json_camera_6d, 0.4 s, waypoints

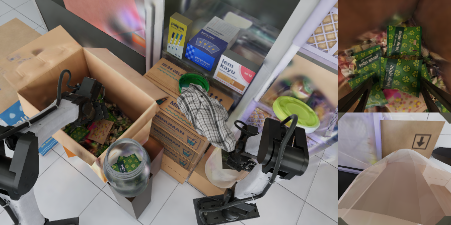R 279 207 1025, 1 35 94, -52 80 -29, 8. L -307 18 920, -19 15 97, 93 -29 23, 90. Camera 1297, 8 -51 -86
{"right": {"position": [0.279, 0.207, 1.025], "rotation": [0.854, 0.483, -0.193, -0.520, 0.802, -0.293], "gripper": 0.008}, "left": {"position": [-0.307, 0.018, 0.920], "rotation": [-0.318, -0.944, 0.089, 0.929, -0.292, 0.225], "gripper": 0.090}}

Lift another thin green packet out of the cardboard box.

{"right": {"position": [0.279, 0.207, 1.026], "rotation": [0.854, 0.483, -0.192, -0.520, 0.804, -0.290], "gripper": 0.018}, "left": {"position": [-0.304, 0.018, 0.920], "rotation": [-0.312, -0.945, 0.097, 0.937, -0.289, 0.197], "gripper": 0.078}}
